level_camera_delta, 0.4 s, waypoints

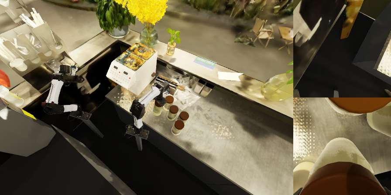R 121 1023 607, 9 100 1, 63 -4 -77, 82. L -643 944 819, 13 80 58, 99 -5 -14, 94. Camera 1226, 0 84 54, 100 0 0

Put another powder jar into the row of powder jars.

R527492419503423501480 L500500499500500500501
